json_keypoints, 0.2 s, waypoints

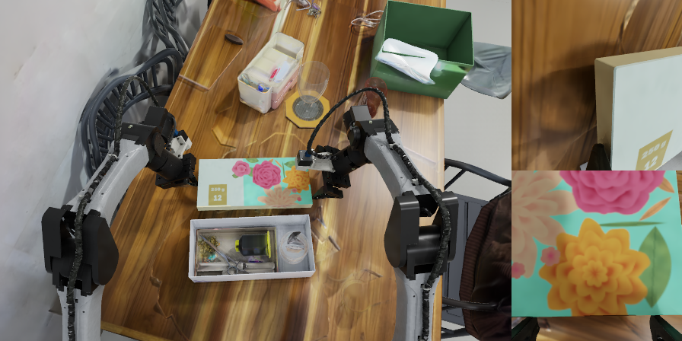R 456 -184 50, -4 55 -83, 100 0 -5, 93. L 454 128 61, -4 -43 -90, 1 -90 43, 0. Camera 79 -26 897, 44 -1 -90, -3 -100 -1
{"right": {"points": [461.5, -251.0, 149.6, 400.1, -184.5, 52.8, 512.6, -184.4, 47.1]}, "left": {"points": [458.4, 179.8, 169.3, 454.1, 119.0, 65.5, 453.9, 137.1, 56.9]}}

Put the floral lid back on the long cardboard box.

{"right": {"points": [452.9, -225.9, 222.2, 390.8, -148.6, 134.0, 503.8, -142.4, 132.5]}, "left": {"points": [447.3, 151.2, 238.8, 441.8, 75.8, 145.1, 442.8, 92.3, 133.9]}}
